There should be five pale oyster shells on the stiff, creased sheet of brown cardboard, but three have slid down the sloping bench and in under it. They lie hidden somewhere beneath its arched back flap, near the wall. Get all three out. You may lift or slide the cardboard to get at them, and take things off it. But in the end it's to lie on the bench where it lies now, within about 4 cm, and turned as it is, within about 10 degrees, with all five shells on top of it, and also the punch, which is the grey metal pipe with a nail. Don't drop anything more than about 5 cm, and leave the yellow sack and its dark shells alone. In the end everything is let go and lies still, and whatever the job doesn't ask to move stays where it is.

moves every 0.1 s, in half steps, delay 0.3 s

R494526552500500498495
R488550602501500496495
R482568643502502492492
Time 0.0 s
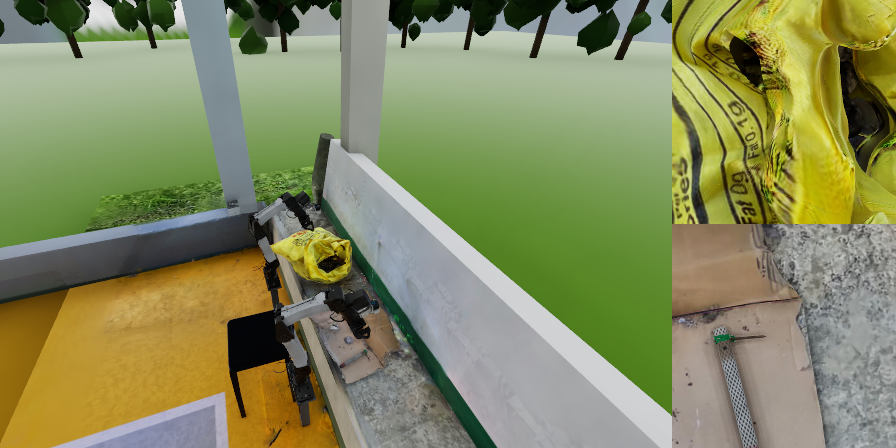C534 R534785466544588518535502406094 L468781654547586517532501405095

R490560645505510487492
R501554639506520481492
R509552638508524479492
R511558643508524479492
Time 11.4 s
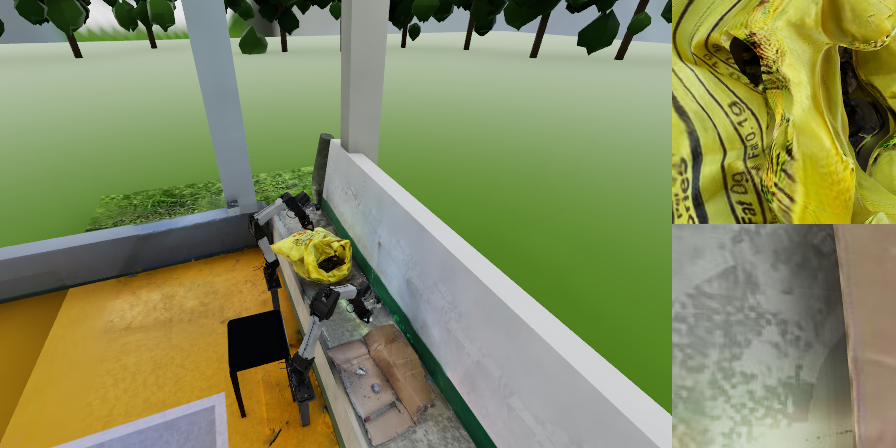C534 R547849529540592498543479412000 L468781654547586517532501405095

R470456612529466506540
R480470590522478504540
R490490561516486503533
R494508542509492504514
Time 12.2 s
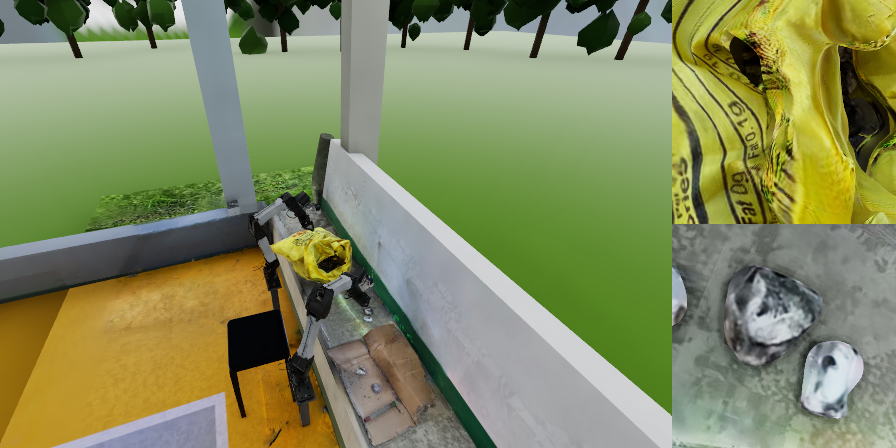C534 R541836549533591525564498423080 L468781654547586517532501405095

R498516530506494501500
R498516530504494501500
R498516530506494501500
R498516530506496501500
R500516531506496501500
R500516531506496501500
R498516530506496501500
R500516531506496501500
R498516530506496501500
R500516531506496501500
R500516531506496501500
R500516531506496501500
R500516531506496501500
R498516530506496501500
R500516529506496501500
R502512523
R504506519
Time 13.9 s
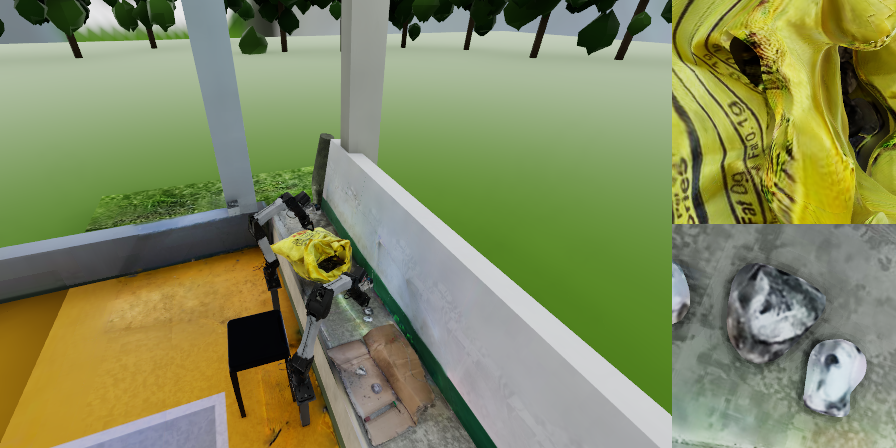C534 R540837550532591526565498424080 L468781654547586517532501405095

R506504520
R505504517
R505504517
R518530522501498504507
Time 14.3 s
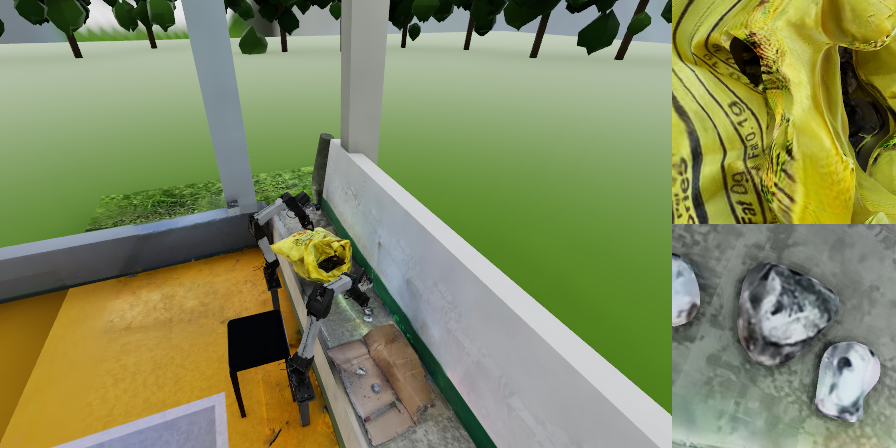C534 R540838551531591526566499424080 L468781654547586517532501405095

R529556528498500510507
R539580530497500514500
R539594522495500517500
R540588514495502517500
R543576519495502513500
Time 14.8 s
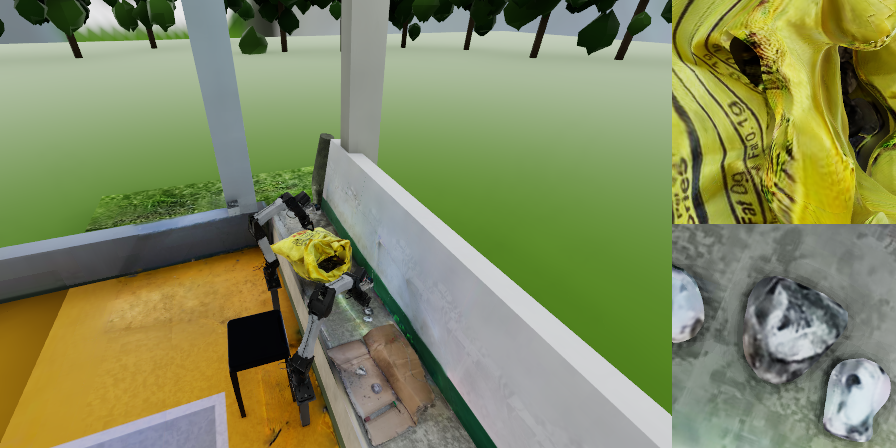C534 R542843555529592526566500425086 L468781654547586517532501405095

R542564525498500510500
R539558528498498508500
R532554523499498506500
R529550518
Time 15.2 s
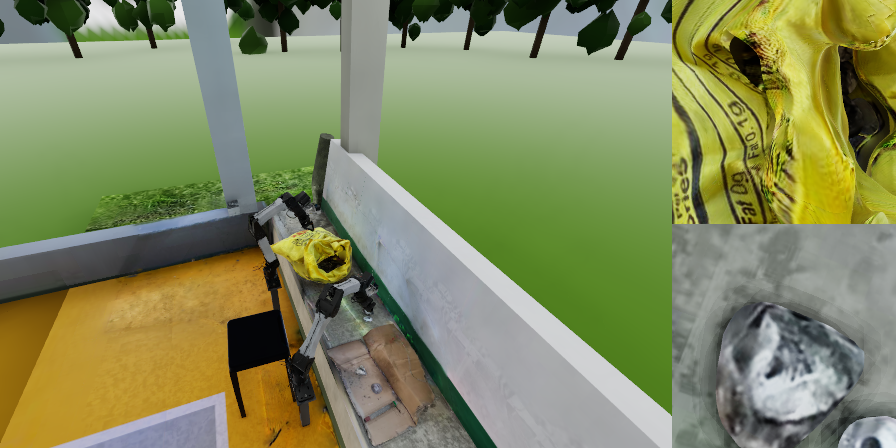C534 R548856558523595522565502424086 L468781654547586517532501405095

R517550505
R512548502
R507544497
R506544499
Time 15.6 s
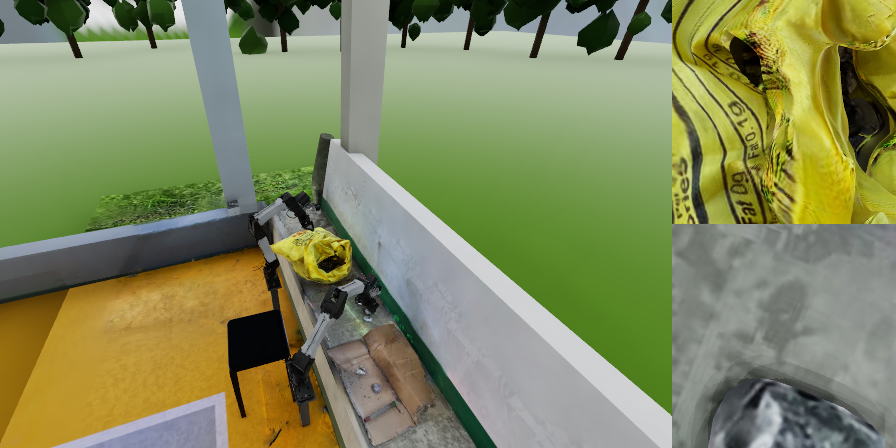C534 R553862562522595522565503424086 L468781654547586517532501405095

R507544497
R503548494
R501548494
R501548494
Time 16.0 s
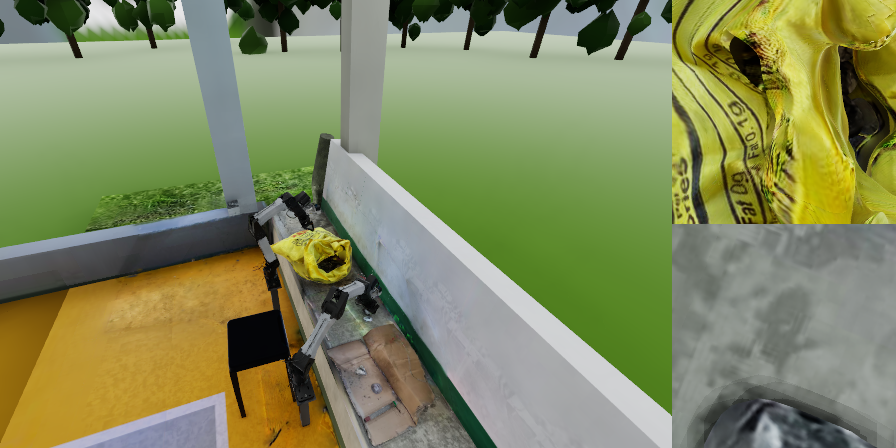C534 R553865562522595522565503424086 L468781654547586517532501405095

R503542496499500504495
R503538496499500504495
R503534496499500504492
R505528497499500504492
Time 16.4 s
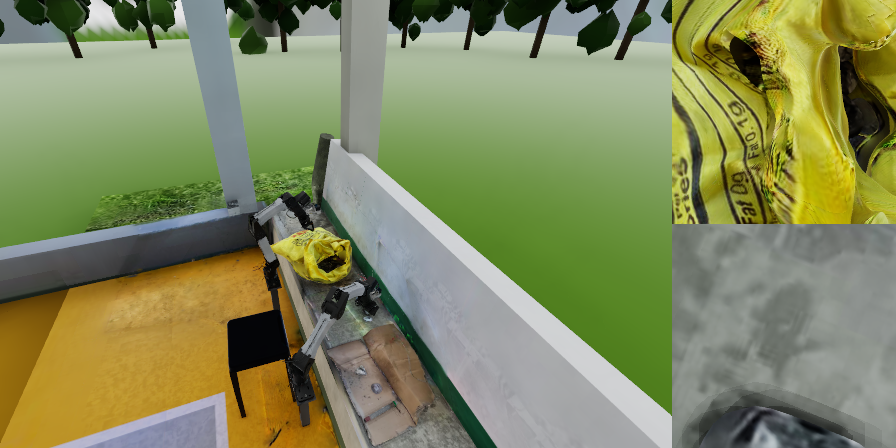C534 R552867562522595522565503424085 L468781654547586517532501405095

R505526497500500502492
R505526497500500502492
R505524497502500502492
R505526497500500502492
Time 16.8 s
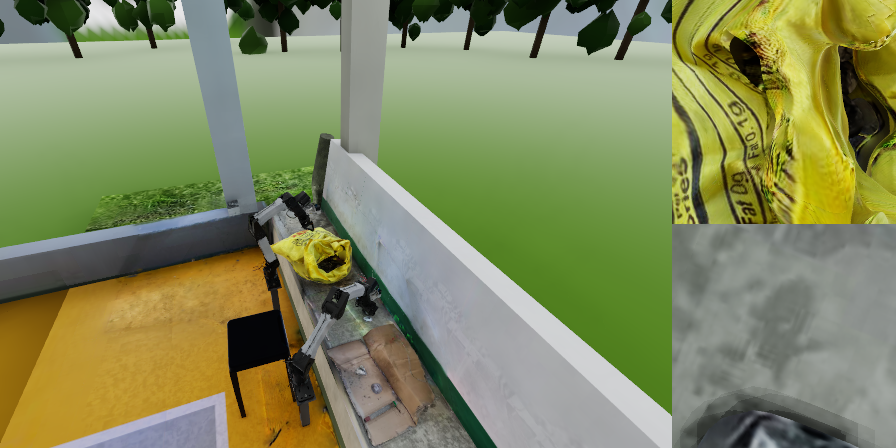C534 R552868561521595522565503424073 L468781654547586517532501405095

R505526497500500502492
R503526494499500504492
R503526494499500504495
R503526494499500504506
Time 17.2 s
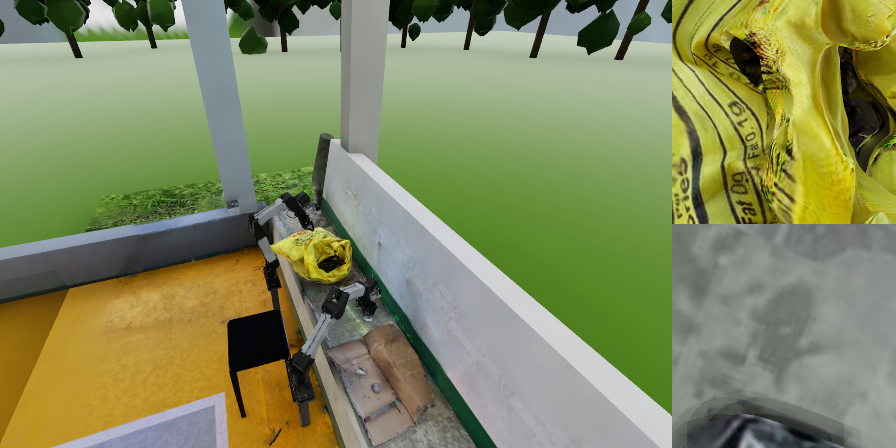C534 R552868562522595522565503424066 L468781654547586517532501405095

R503492494
R505460495
R502426482
R500400471
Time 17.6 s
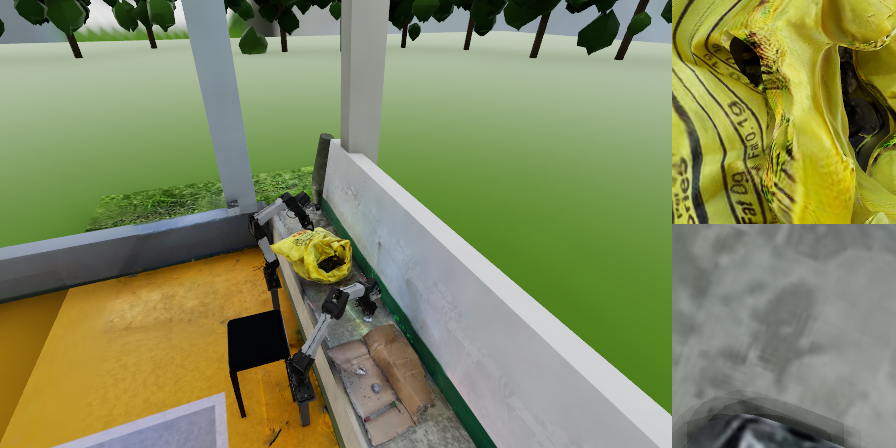C534 R552868562521595522565503424066 L468781654547586517532501405095

R490388439
R485368420
R478382396
R478410386507500495500
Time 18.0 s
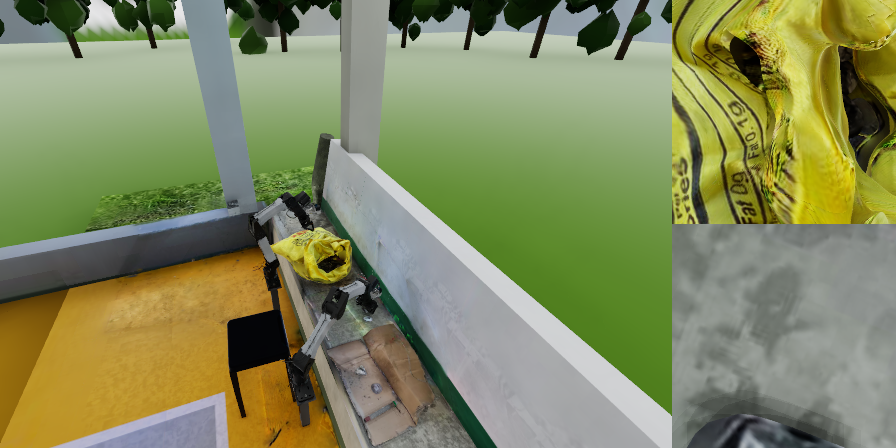C534 R552861558519596520565503424066 L468781654547586517532501405095

R472450374505500497500
R476472375507498495500
R479478380507496493500
R480474382510496492500
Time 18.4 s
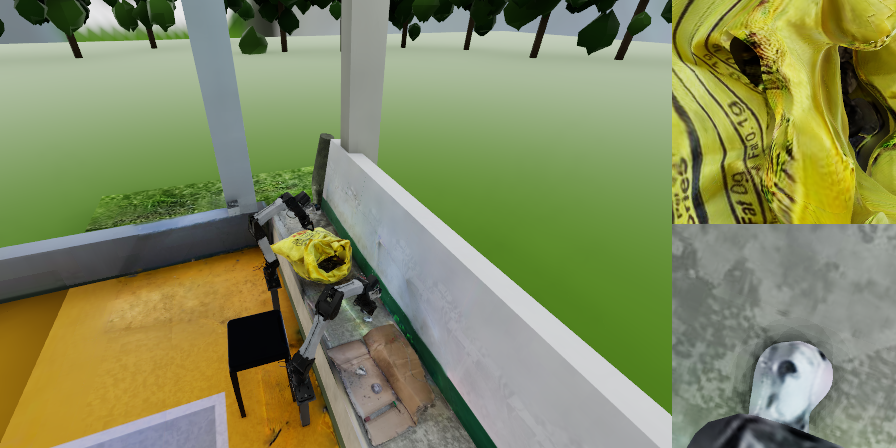C534 R546847538518597518564503423066 L468781654547586517532501405095

R483472389512496490500
R481476390512494490500
R482496403510494492500
R484514415510492492500
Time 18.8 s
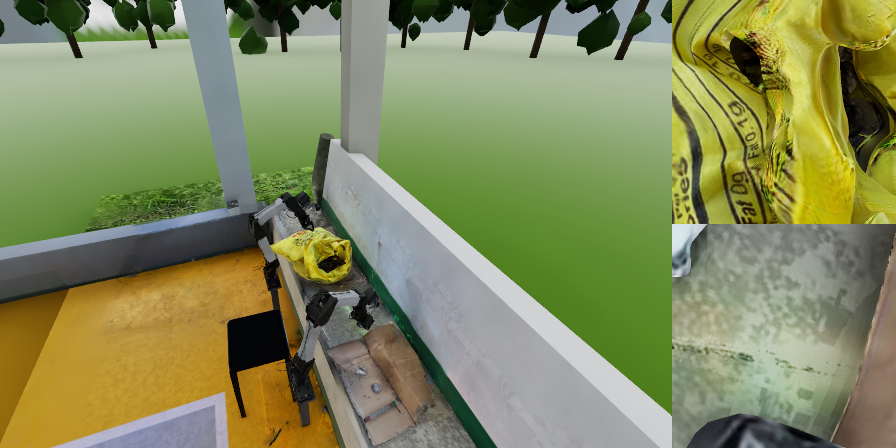C534 R540847515517597517563503422066 L468781654547586517532501405095

R490534439507492493500
R493546454507492493500
R502538478508492491500
R508528491510494490500
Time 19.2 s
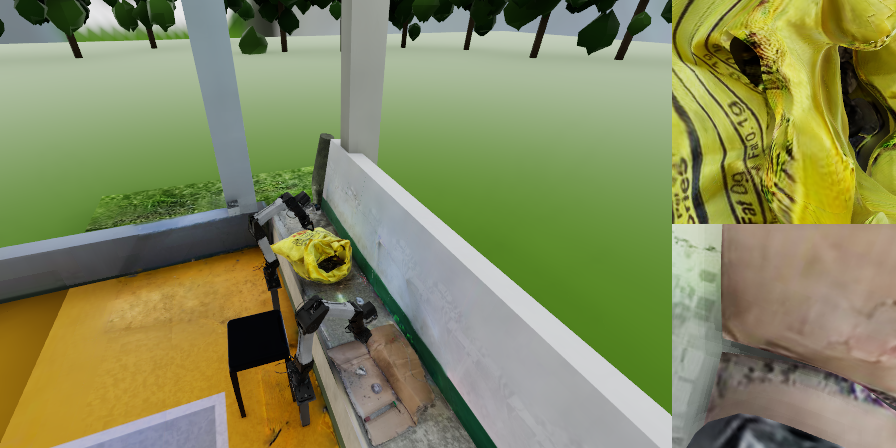C534 R536851497517597518562504422066 L468781654547586517532501405095

R513516505510496490500
R513514507508496491500
R511508508507498493500
R507506505505498497500
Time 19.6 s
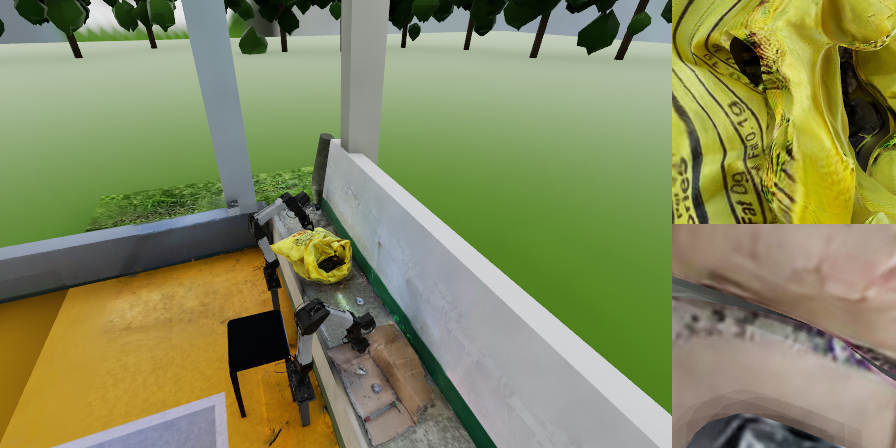C534 R534858493518596519564504423066 L468781654547586517532501405095

R502506502
R500506502
R500506502
R498506502
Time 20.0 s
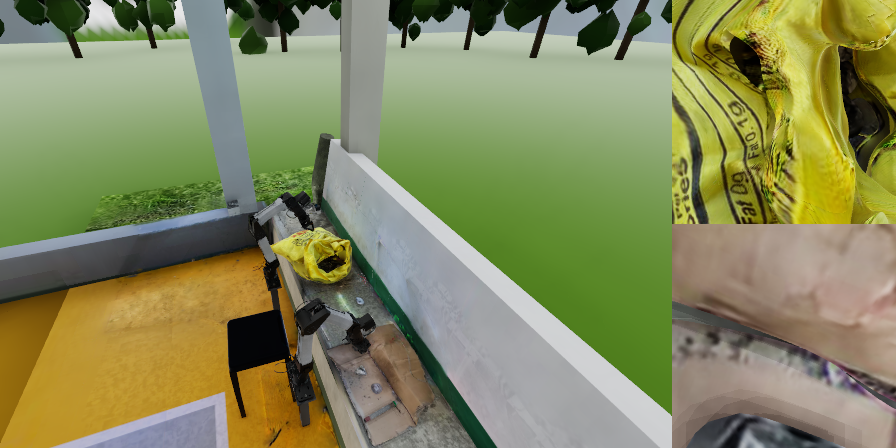C534 R536858494520596521565503424066 L468781654547586517532501405095

R498506502
R498506500
R498506500
R498506500
R498506502
R498506500
R498506500
R498504500
R498504500
R498504502
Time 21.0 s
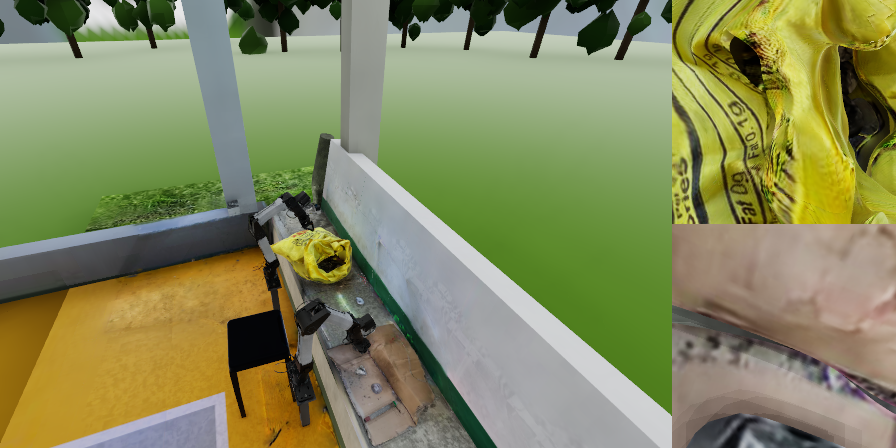C534 R536858494520595522565503424066 L468781654547586517532501405095

R498504502
R498504500
R498504500
R498504500
R498504500
R498504500
R498504502
R498504502
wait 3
R498500500502500500516
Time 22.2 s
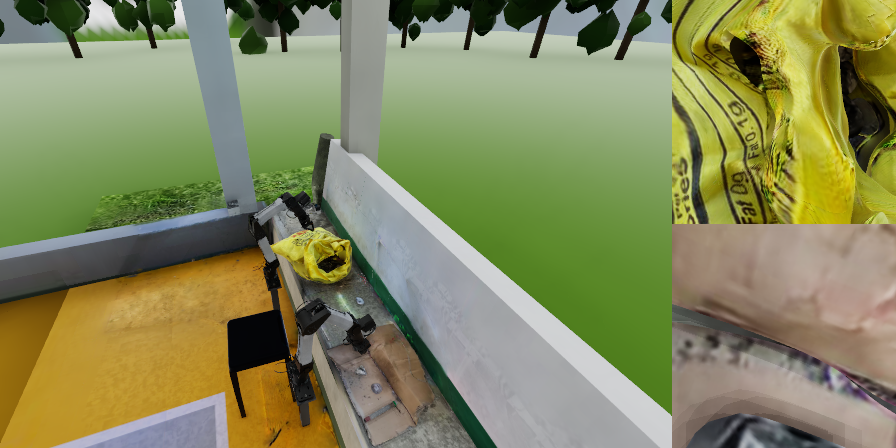C534 R536859494520595522565504424066 L468781654547586517532501405095

R498500500500500500516
R498500500500500500510
hold
hold
hold
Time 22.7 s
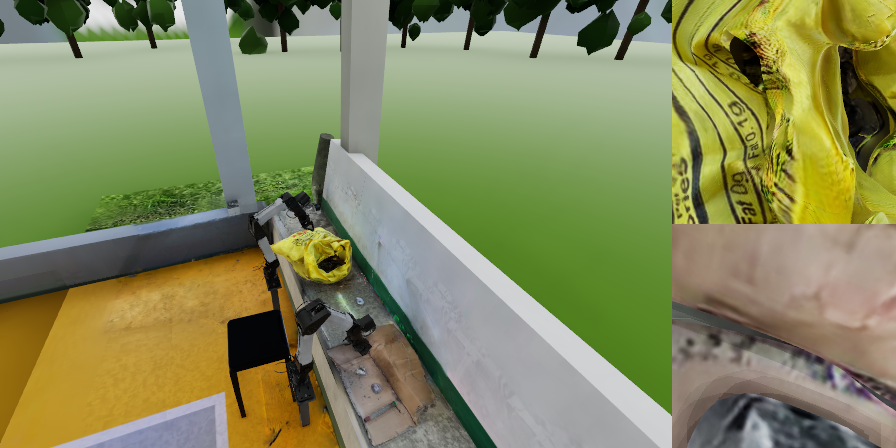C534 R536859494520595522565505424081 L468781654547586517532501405095

R500468500
R498436498
R504412513
R512390533503502494500
R517406567501506496500
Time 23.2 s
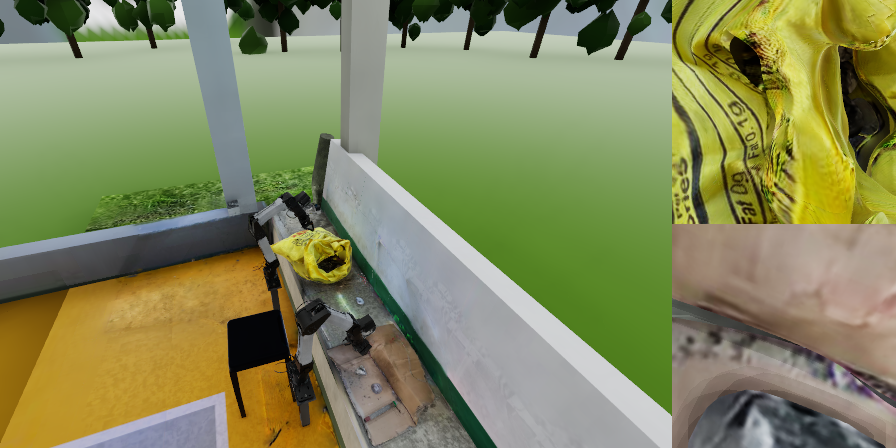C534 R534858493518596521565505424081 L468781654547586517532501405095

R509428589498510500500
R511460610495514503495
R514488613493518505495
R518504614491522504492
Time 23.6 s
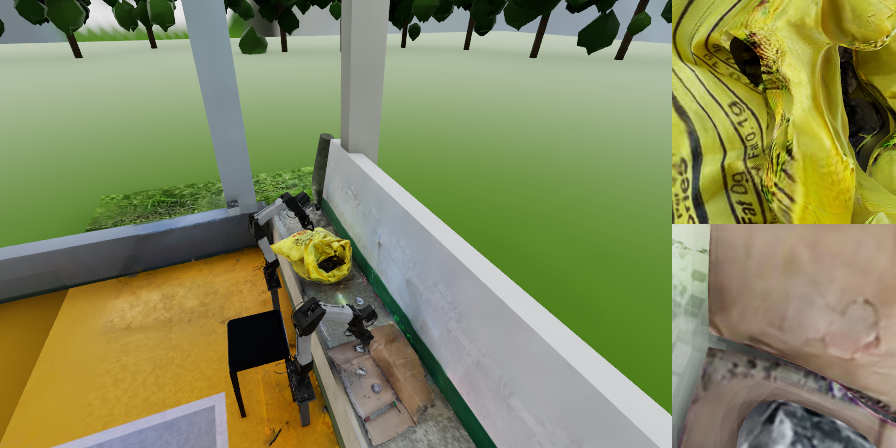C534 R539843503522594525566505425081 L468781654547586517532501405095

R522506614494522501492
R525512611494522497492
R526522605494522497493
R521538580494522497500
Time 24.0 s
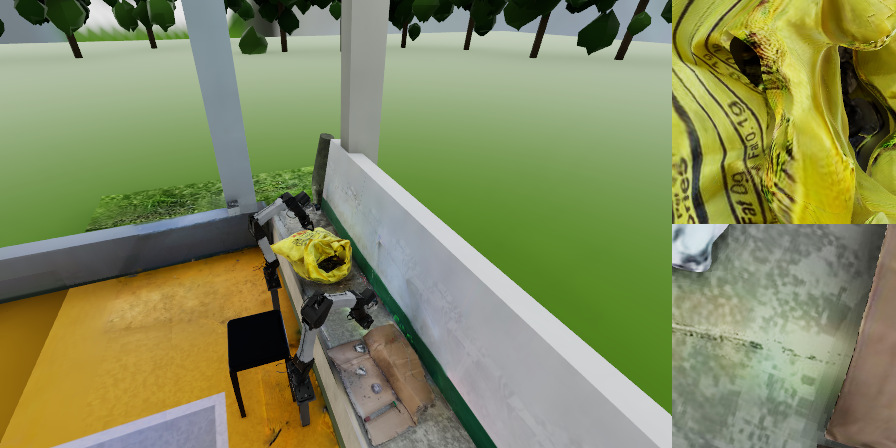C534 R541844524519595523563505423070 L468781654547586517532501405095

R517548560494520497500
R512540531494516497500
R518526524499512494500
R519508518502510490500
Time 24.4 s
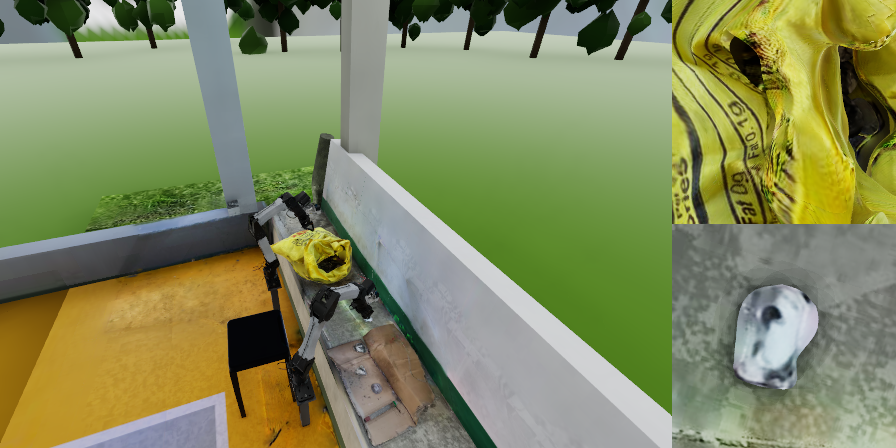C534 R543852539520596519558504419064 L468781654547586517532501405095

R517502516502508490500
R514498513502506490500
R510500510499504494500
R507500507499504494500
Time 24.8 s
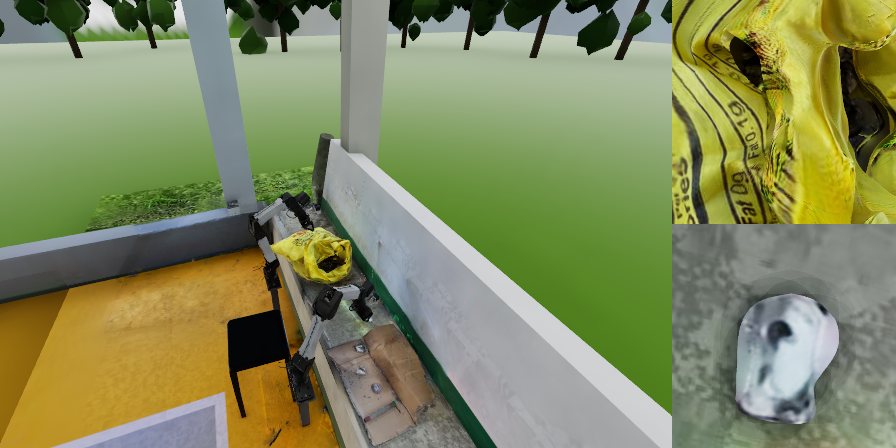C534 R544856541520596518555504417064 L468781654547586517532501405095

R505502505497504495500
R505500505497504495500
R503500505497502495500
R505500505497502495500
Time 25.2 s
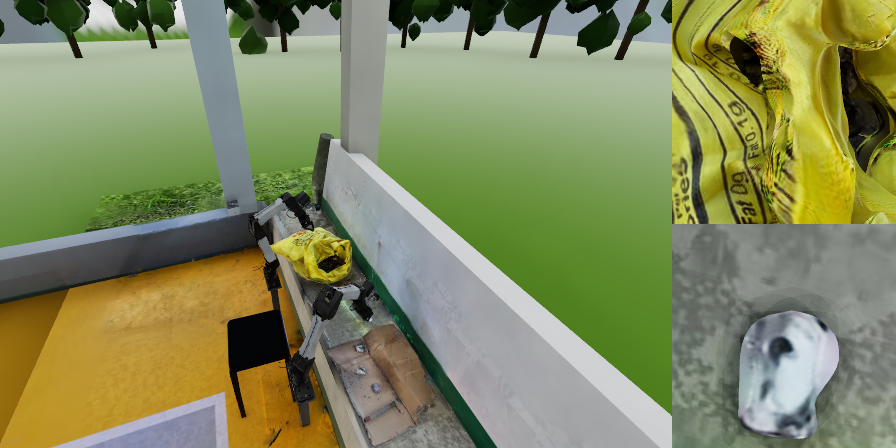C534 R544856542521596519555504416064 L468781654547586517532501405095

R505498505497502495500
R505500505497502495500
R505498505497502495500
R505498505497502495500
R505498505497502495500
R505498505497502495500
R505498505497502495500
R505496505
R503494505
R502494500
R502496500
R502496500
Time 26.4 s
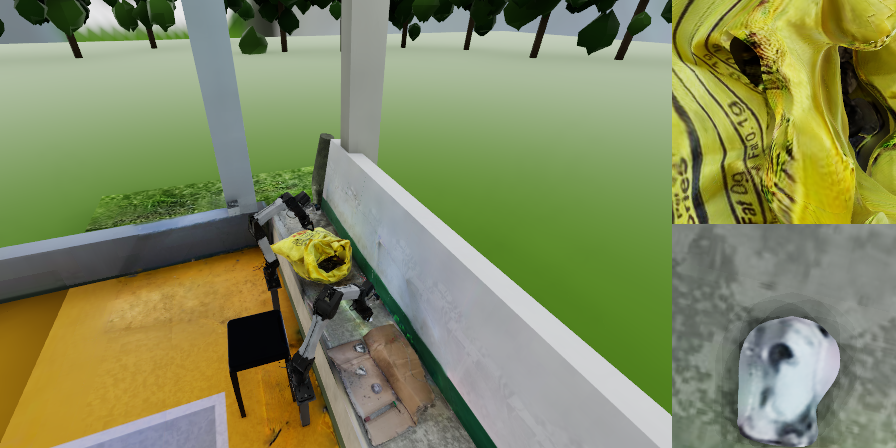C534 R545857542523596518555503416064 L468781654547586517532501405095

R502496500
R502496500
hold
hold
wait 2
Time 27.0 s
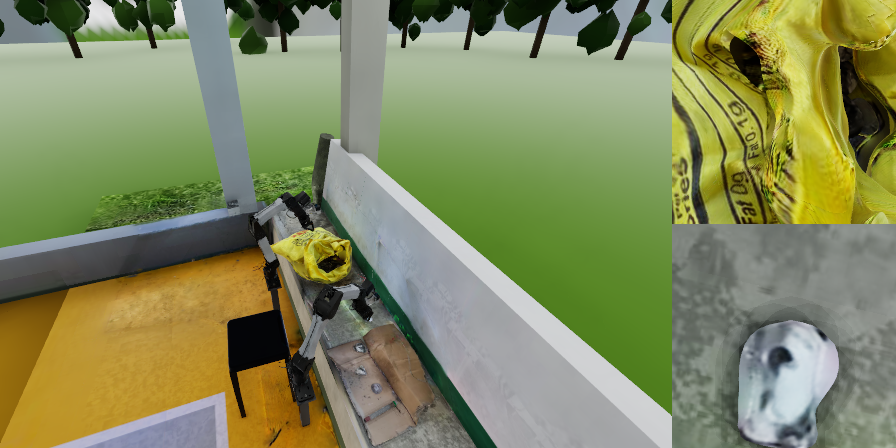C534 R545856542523596518554502416064 L468781654547586517532501405095

hold
hold
hold
R515512507
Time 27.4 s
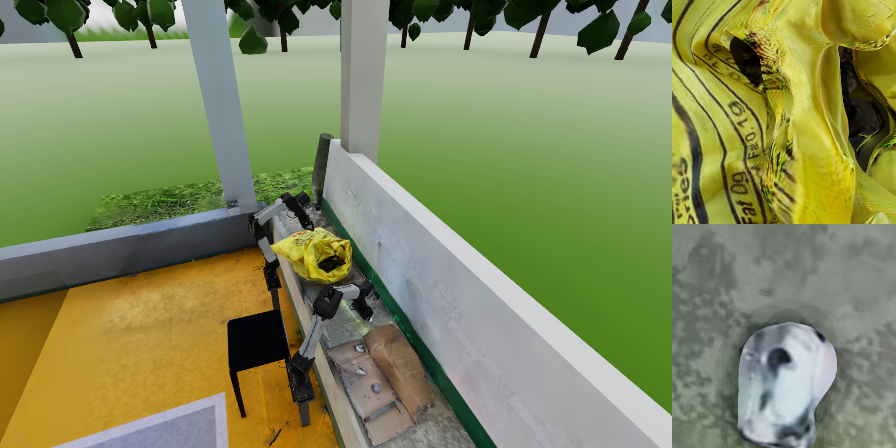C534 R545856542523596517554502416064 L468781654547586517532501405095

R528526516
R535536519
R532542512
R521538506
R518530502
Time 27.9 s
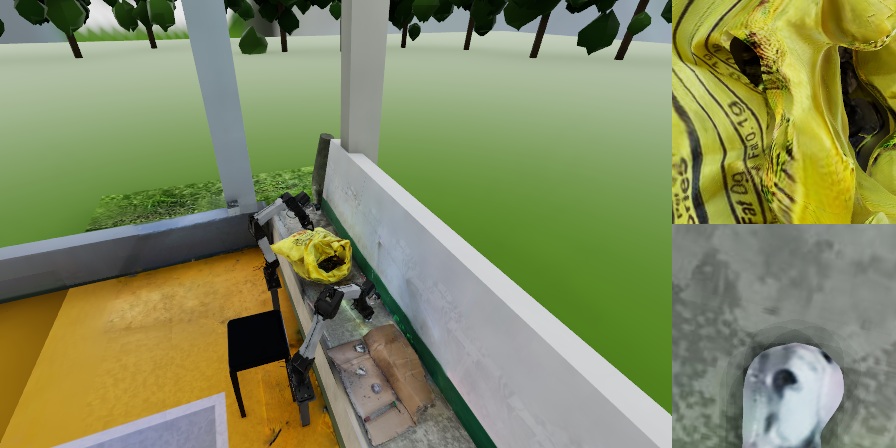C534 R547859545523596517554502416064 L468781654547586517532501405095

R516524501505500497500
R513524498505500497500
R509526496
R504532491
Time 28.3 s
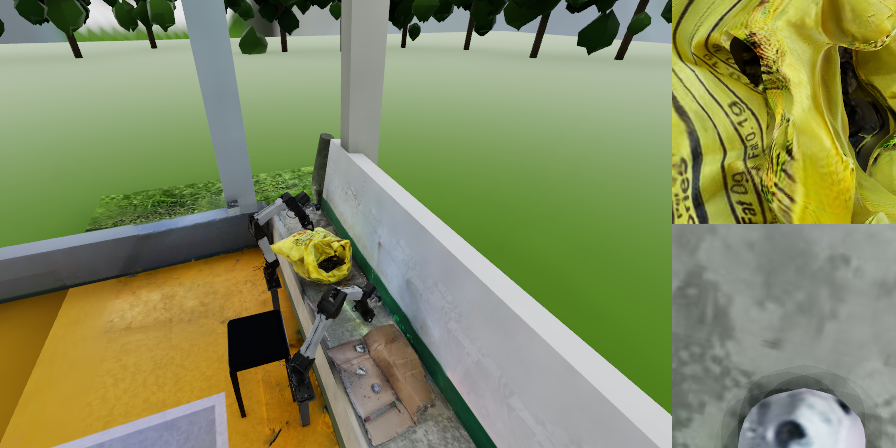C534 R549864546523596516554502416064 L468781654547586517532501405095

R502534488
R501532486
R500526488500500500495
R502520488500500500495
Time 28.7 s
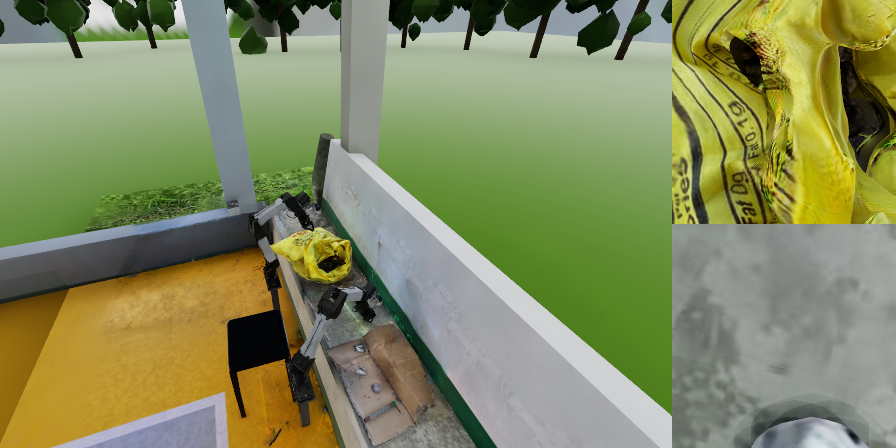C534 R549867547524595518554502416064 L468781654547586517532501405095

R501518486500500502492
R499518485498500502492
R499518484498500502492
R499518484498500502492
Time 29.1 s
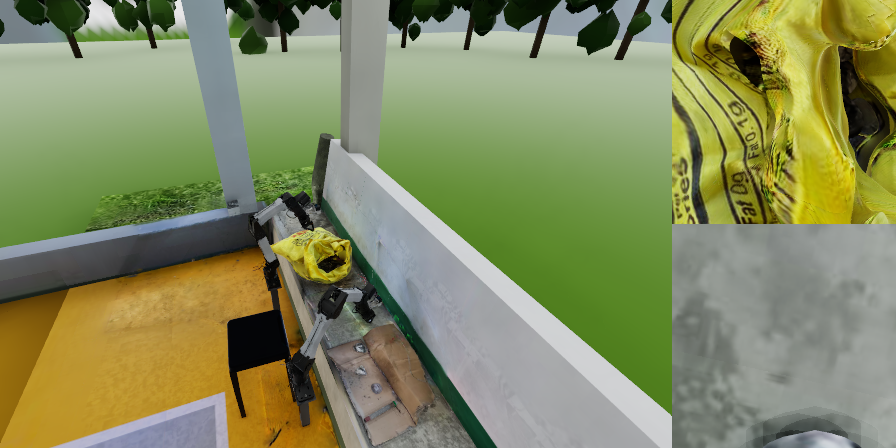C534 R550868547525595519554503416057 L468781654547586517532501405095

R497518483498500502492
R497518483497500504492
R498518481495500503492
R498518481495500503492
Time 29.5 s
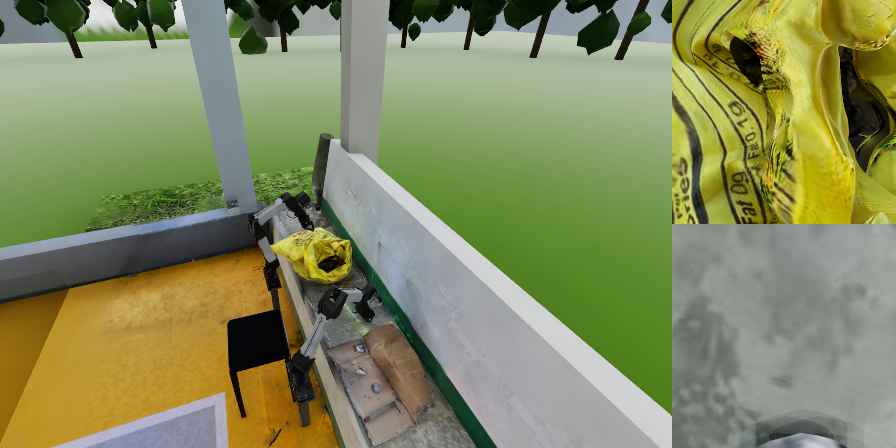C534 R550868548525595519554503416044 L468781654547586517532501405095

R498518481495500503492
R498518481495500503495
R498518481495500503495
R497484483495500503506
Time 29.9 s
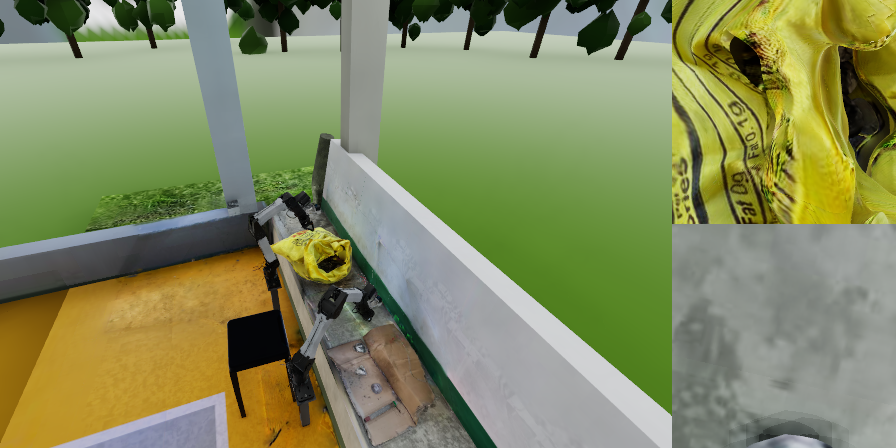C534 R550868548525595520554503416039 L468781654547586517532501405095

R497450483
R498418479
R502388480
R504368460
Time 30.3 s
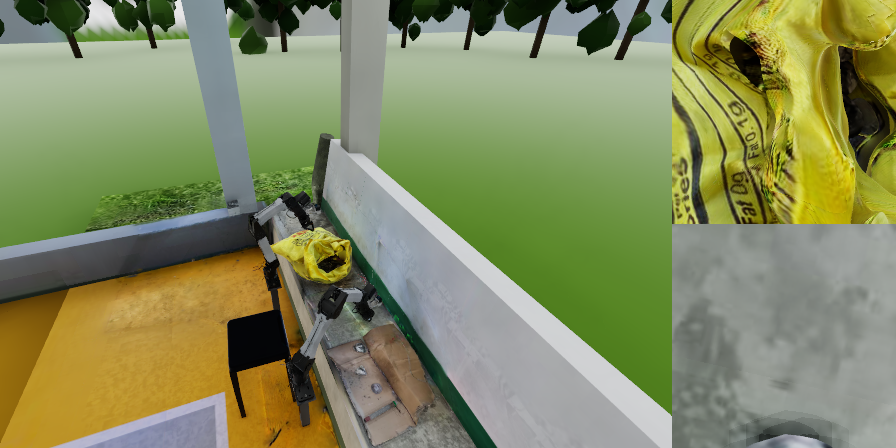C534 R550868547524595519554503416039 L468781654547586517532501405095

R507356442507498493500
R504374405507498493500
R496406377507498497500
R487446361
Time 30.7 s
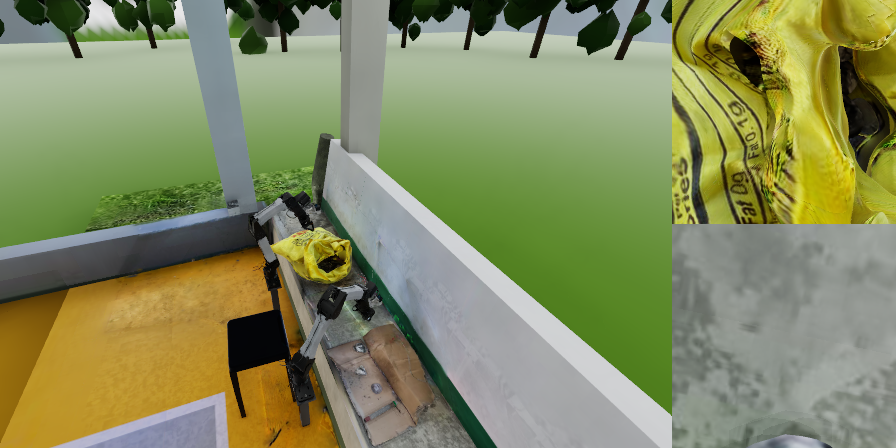C534 R549856541522596515553501415039 L468781654547586517532501405095

R487466361504494499500
R489470369507490495500
R495466379512490492500
R502464384514488491500
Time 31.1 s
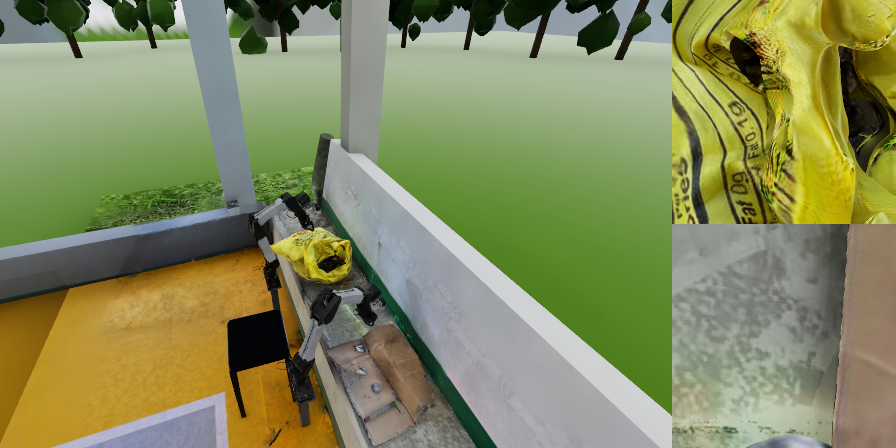C534 R548848517521597512550499413039 L468781654547586517532501405095

R504468387514488489500
R501488402512486490500
R498506416510486490500
R499526443510484490500
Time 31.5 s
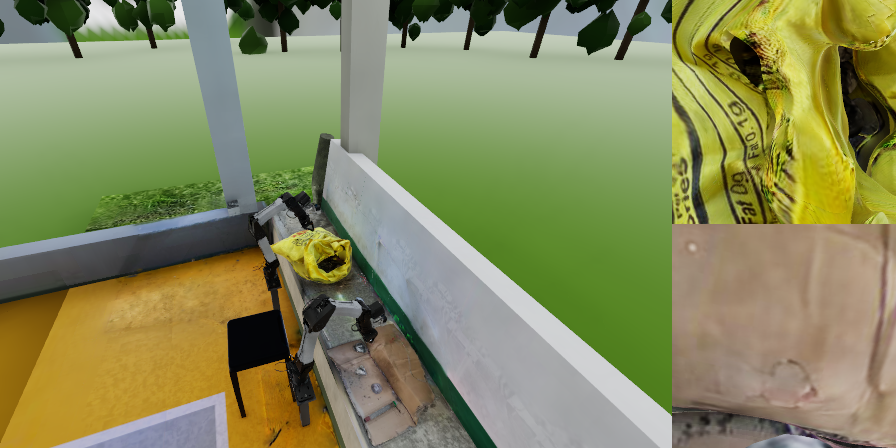C534 R547848493520597512548500412039 L468781654547586517532501405095

R504536460510486490500
R510530482511486488500
R517522495511490486500
R517518507511490488500
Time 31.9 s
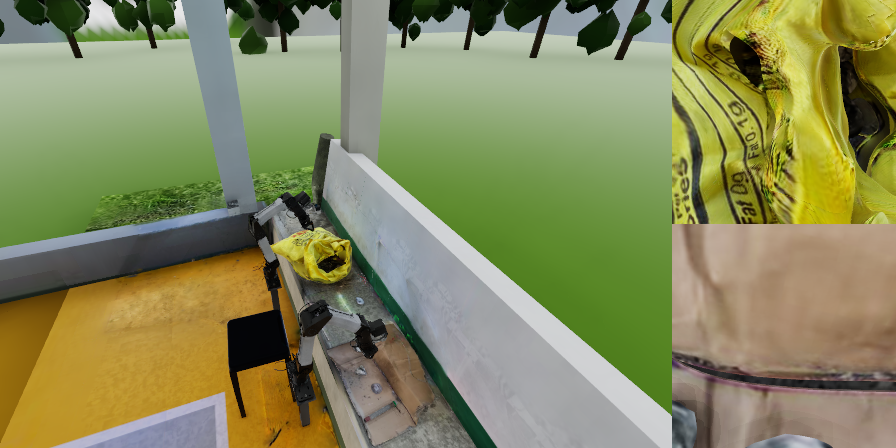C534 R544854477518598512550501413039 L468781654547586517532501405095

R514518513510492490500
R511508514510494492500
R510500512509496494500
R508494512509496494500
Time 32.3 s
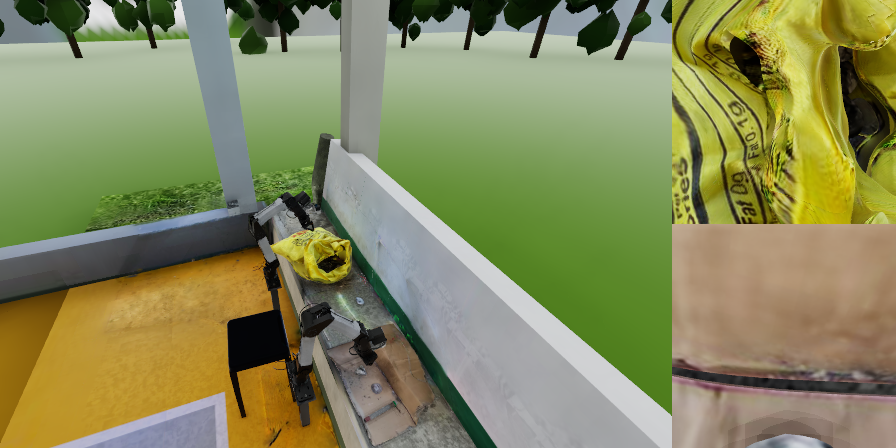C534 R545859475521597514552501415039 L468781654547586517532501405095

R506494511509496496500
R504494511509496498500
R502494511509496498500
R502494511509496498500
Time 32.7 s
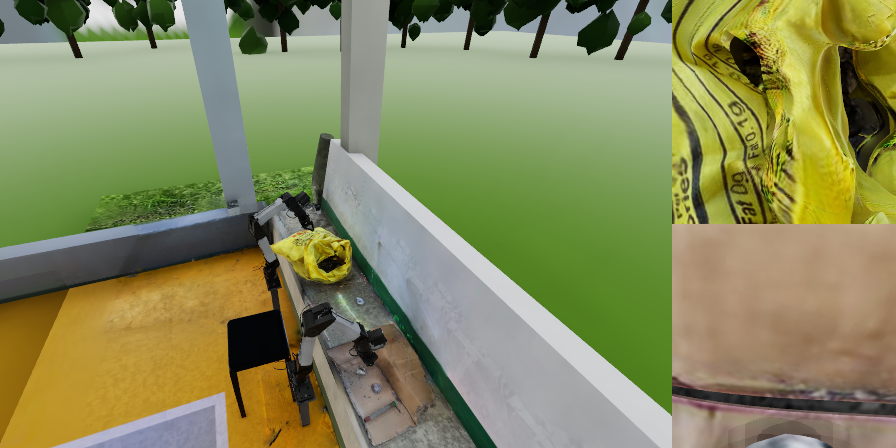C534 R546860475523596514552500415039 L468781654547586517532501405095

R502494511507496497500
R502494511507496497500
R502494511507498497500
R502494511507496497500
R502494511507498497500
R502494511507498497500
R502494511507496497500
R502494511507498497500
R502494511507496497500
R502494511507496497500
R502494511507498497500
R502494509507498497500
R502494511507498497500
R502494511507498497500
R502494509507498497500
R502492511507498497500
R502494511507498497500
R502494511507498497500
R502494509507498497516
R502494511507498497516
R502494511507498497510
R502494511507498497500
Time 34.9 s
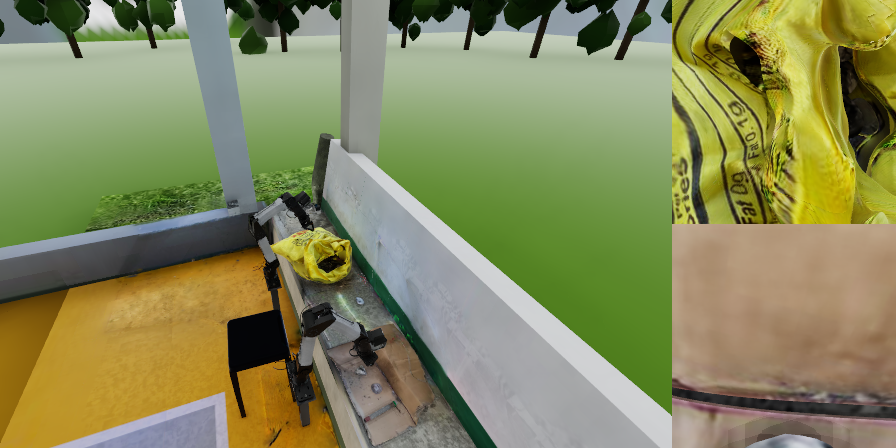C534 R546860476522596515553501415044 L468781654547586517532501405095

R502494511507498497500
R502494511507496497500
R500462508507498497500
R499432506507498497500
R498410522505496497500
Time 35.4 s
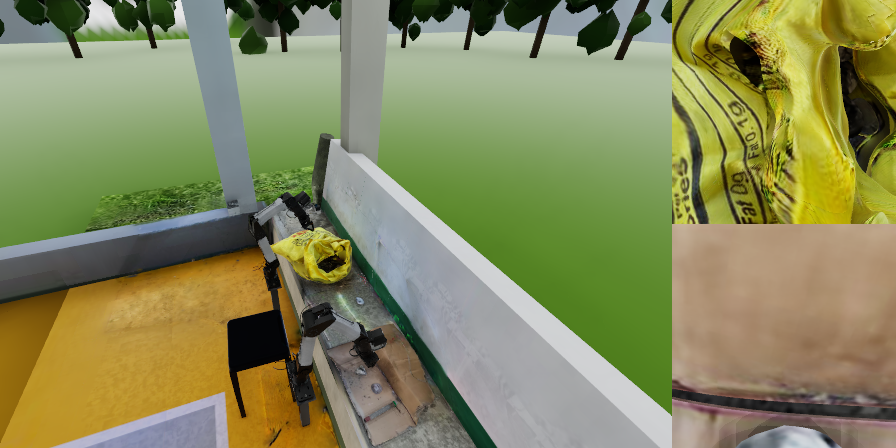C534 R546860476523596516553501415054 L468781654547586517532501405095

R502394539505496493500
R496410575505496495500
R481434604504494499500
R476452624504496501500
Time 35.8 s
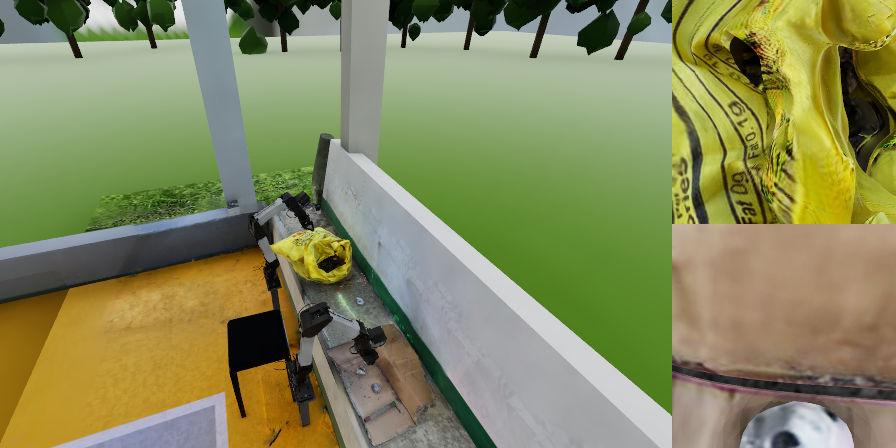C534 R547852478524596517554502416054 L468781654547586517532501405095

R481462627504500499500
R487476628502502498530
R489488628502504500530
R489494628500504498516
